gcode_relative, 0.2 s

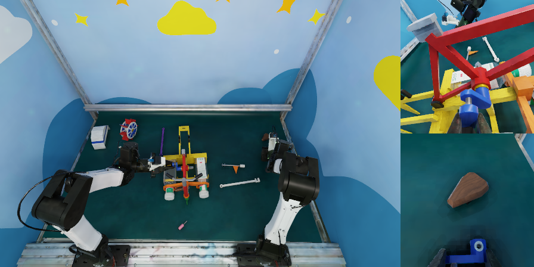R 475 -430 15, 79 -9 -60, -8 -100 3, 39. L 322 59 126, 16 -95 -26, -94 -7 -33, 15. Camera -99 -61 871, 63 -1 -78, -1 -100 0

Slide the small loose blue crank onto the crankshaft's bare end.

T1 G91 G1 X2.2 Y26.1 Z8.0 A0.5 B3.5 C6.8 S28.1
T2 G91 G1 X0.0 Y0.0 Z0.0 A0.0 B0.0 C0.0 S0.0
